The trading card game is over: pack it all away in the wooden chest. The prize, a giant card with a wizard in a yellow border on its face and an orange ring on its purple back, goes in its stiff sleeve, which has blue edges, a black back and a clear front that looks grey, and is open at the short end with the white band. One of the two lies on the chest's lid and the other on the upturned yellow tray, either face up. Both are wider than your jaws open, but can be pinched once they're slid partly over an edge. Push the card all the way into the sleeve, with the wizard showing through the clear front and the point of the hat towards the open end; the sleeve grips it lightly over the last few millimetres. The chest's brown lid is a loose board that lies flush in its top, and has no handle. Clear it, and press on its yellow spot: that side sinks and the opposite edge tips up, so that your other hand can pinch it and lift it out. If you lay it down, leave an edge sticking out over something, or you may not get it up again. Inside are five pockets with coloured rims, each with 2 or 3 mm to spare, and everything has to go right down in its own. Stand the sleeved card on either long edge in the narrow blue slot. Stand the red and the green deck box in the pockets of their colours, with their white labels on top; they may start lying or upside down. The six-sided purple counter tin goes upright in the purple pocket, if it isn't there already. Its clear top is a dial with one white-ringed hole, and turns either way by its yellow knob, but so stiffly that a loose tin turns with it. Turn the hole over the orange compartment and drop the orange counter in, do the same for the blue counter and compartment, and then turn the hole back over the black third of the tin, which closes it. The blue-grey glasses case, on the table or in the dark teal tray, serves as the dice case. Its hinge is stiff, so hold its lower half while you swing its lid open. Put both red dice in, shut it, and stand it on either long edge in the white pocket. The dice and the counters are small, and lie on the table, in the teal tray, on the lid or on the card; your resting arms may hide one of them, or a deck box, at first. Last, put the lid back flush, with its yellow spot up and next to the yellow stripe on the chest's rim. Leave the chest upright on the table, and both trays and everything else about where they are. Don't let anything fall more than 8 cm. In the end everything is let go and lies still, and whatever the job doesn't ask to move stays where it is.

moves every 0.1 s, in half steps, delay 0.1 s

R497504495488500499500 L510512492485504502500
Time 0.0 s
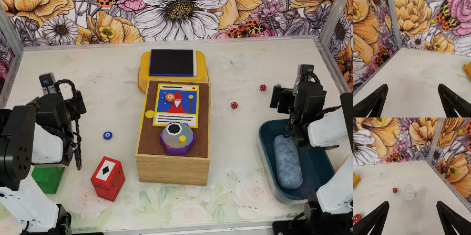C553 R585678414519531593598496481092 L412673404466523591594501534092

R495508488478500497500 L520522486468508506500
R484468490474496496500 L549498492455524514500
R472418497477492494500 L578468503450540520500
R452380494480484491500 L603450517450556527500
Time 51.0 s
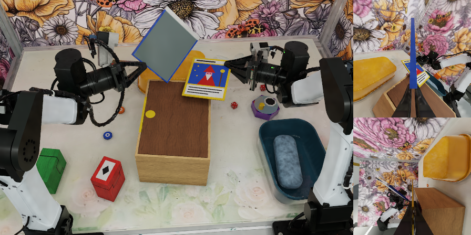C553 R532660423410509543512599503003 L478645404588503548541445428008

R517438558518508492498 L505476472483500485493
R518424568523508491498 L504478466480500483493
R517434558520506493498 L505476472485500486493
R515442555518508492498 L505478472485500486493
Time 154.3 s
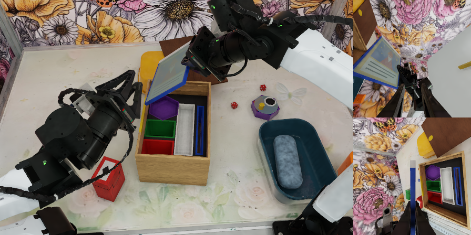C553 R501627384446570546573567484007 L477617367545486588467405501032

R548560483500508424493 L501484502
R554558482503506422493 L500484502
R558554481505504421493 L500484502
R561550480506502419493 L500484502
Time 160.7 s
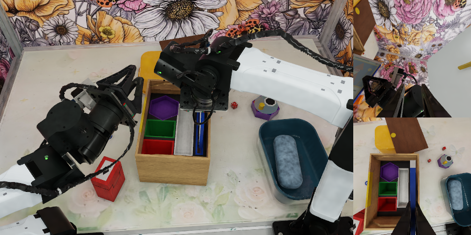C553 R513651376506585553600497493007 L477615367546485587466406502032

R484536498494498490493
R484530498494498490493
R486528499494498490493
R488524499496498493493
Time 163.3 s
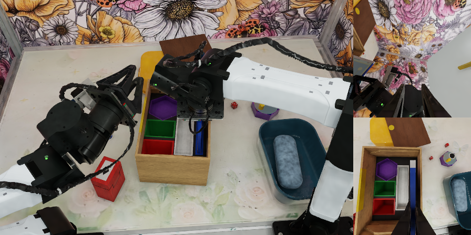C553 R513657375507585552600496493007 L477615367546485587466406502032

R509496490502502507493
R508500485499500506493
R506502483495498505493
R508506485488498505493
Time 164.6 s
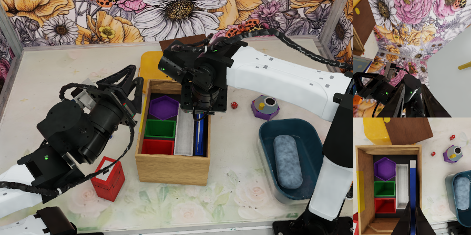C553 R514659378504591541600499492007 L477615367546485587466406502032

R498520500485498502493
R498520500487498503493
R498520501491498504493
R497522503493498504493
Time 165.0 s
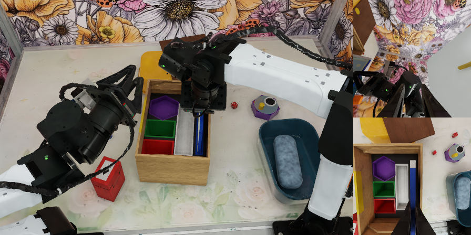C553 R514660379504592538600499492007 L477615367546485587466406502032

R497526505493498502493
R496528507495500503493
R494534509
R494536509
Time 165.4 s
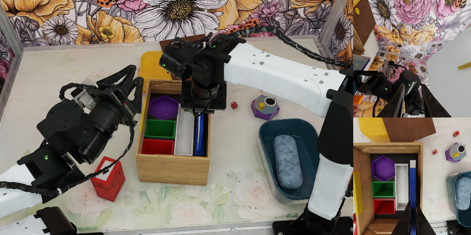C553 R514661379504593537600499492007 L477615367546485587466406502032

R493536511
R494530509
R494530509499500506493
R494532509499500506493
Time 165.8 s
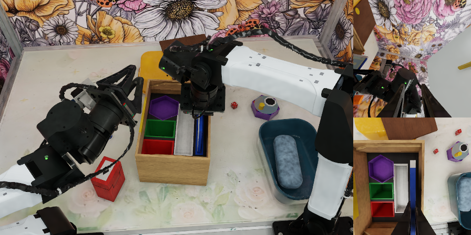C553 R514664380504593537600498492007 L477615367546485587466406502032

R494534509499500506493
R494532509499500506493
R492530508500500506493
R494532507500500506493
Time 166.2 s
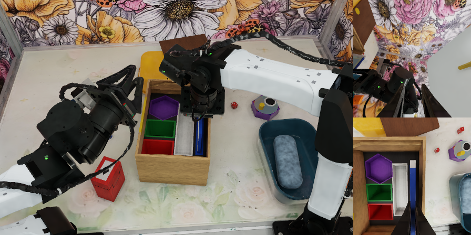C553 R514666380504593536600498492007 L477615367546485587466406502032

R494532507499500506493
R494532507499500506493
R495530505
R495532505
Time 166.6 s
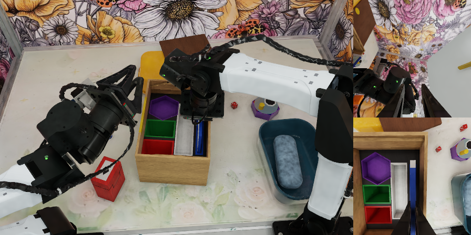C553 R514669380504593536600499492007 L477615367546485587466406502032

R495528505
R497526503
R500528500497500503493
R502530499
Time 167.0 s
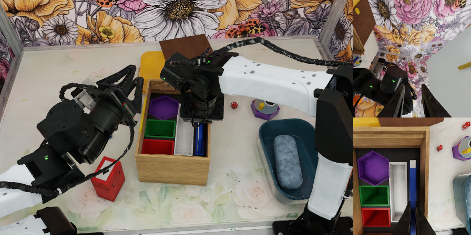C553 R514672380504593536600499492007 L477615367546485587466406502032

R502524500
R502520500
R502514500
R502514500
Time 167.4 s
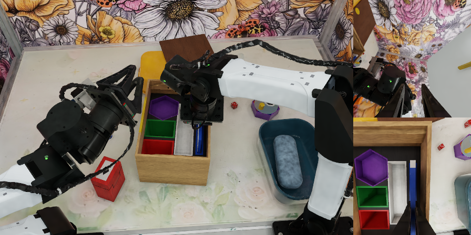C553 R514673380504593536600499492007 L477615367546485587466406502032

R502514500
R502514500
R502512500
R502506500
hold
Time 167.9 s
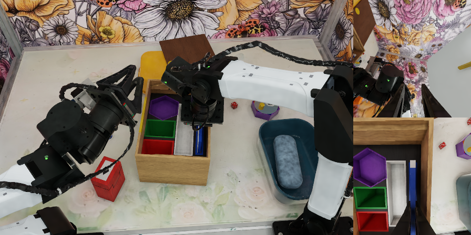C553 R514675380503594535600500492007 L477615367546485587466406502032

hold
R500498500498500500514
R500498498499500498509
R500498498500500498506
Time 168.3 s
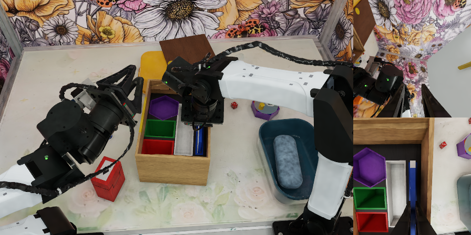C553 R514675380502594535600500492013 L477615367546485587466406502032

R504498499
R504498499
R504498499
R504498499
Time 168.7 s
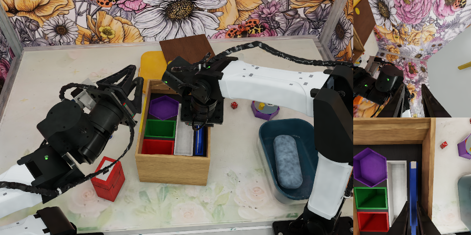C553 R514675380502594535600500492015 L477615367546485587466406502032

hold
hold
hold
hold
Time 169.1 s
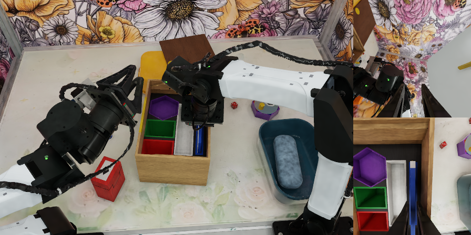C553 R514675380503594535600500492015 L477615367546485587466406502032

hold
hold
R509494496497500495500
R516486492496500493500
R516458487494498492500
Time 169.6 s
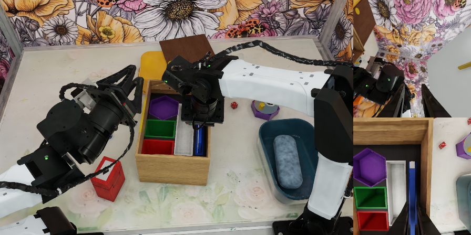C553 R514674380503594535600499492015 L477615367546485587466406502032

R513436483494496492500
R511422499496490499500
R511422515499484504500
R528454536500480506500
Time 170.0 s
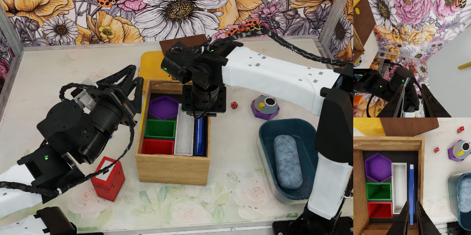C553 R515663381504594535600498495015 L477615367546485587466406502032

R540478553501480511500
R542492556501478515500
R540500553504476516500
R537504550506474516500
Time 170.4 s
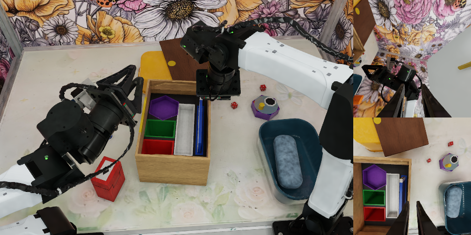C553 R524661390503593536600498498015 L477615367546485587466406502032

R539508551508474516500
R521502540508478516500
R521502540513480516540
R527502542515478514540
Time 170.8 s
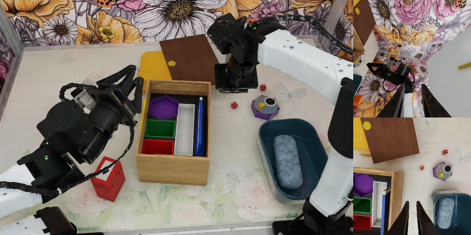C553 R535663398499593537600499504034 L477615367546485587466406502032

R540506545515478514540
R531498541515482514538
R529500540517482515528
R532504539519480513510
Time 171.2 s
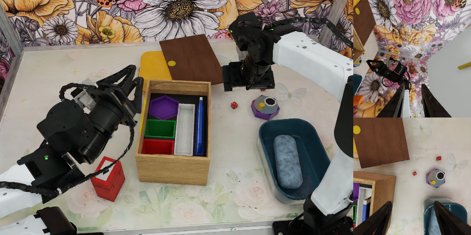C553 R545666404497592540600499508091 L477615367546485587466406502032

R543510542522480512500
R532502537522484512500
R528504536524484510500
R528508536526482511500
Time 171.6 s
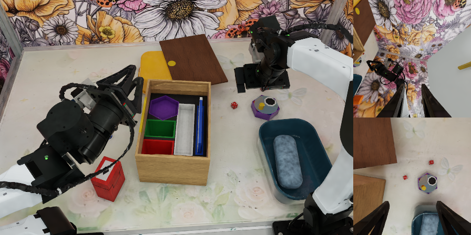C553 R555671408497590543599498512091 L477615367546485587466406502032

R542518537527482509500
R531508534524486510500
R519516530522488510500
R511522523522488510500
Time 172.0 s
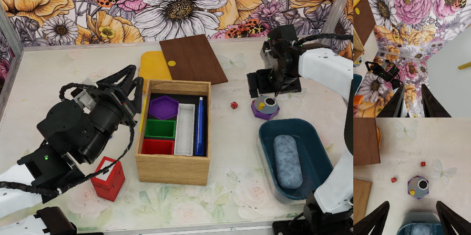C553 R564677410497588547599496513091 L477615367546485587466406502032

R515532516518490509500
R517526515518492509500
R503506519518492509500
R494504515514492510500
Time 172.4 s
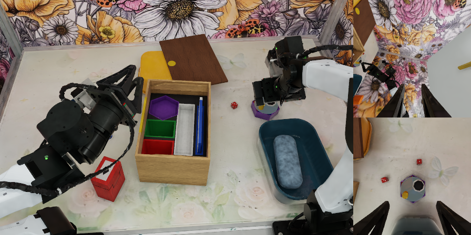C553 R569684410498587549599495514091 L477615367546485587466406502032

R488504507512492509500
R490512500508494510500
R491516496504494509500
R492510500506496510500
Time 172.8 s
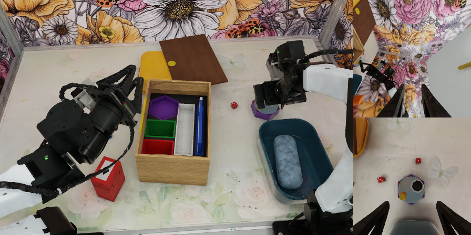C553 R570687409498587549599495514091 L477615367546485587466406502032

R491508502506496510500
R490512500504496509500
R490514498504496509500
R490512500504496509500
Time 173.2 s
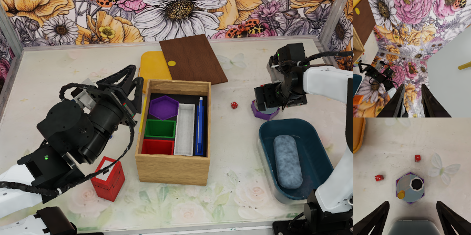C553 R570688408498588548599495514091 L477615367546485587466406502032

R489510501504496509500
R488504505506496510500
R488504505506496510500
R488504505506496510500
R488504505505496512500
